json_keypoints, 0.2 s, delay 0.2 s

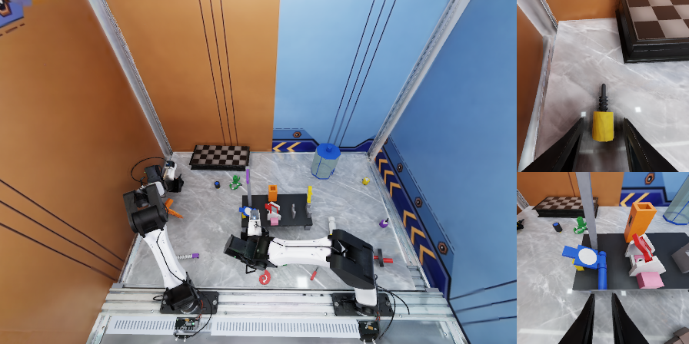R 245 75 104, 85 2 -53, 3 -100 0, 22. L 532 485 14, 71 -8 -70, -10 -99 2, 53. Camera -131 52 897, 64 1 -77, 1 -100 -1
{"right": {"points": [143.6, 72.0, 167.8, 244.6, 95.6, 103.9, 245.7, 53.8, 104.0]}, "left": {"points": [447.5, 495.4, 98.3, 528.6, 449.3, 14.6, 536.1, 521.4, 13.4]}}

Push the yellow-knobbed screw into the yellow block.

{"right": {"points": [143.6, 72.1, 168.1, 244.6, 95.3, 104.2, 245.7, 54.5, 104.2]}, "left": {"points": [447.8, 495.1, 98.6, 528.8, 450.8, 14.6, 535.8, 519.2, 13.4]}}
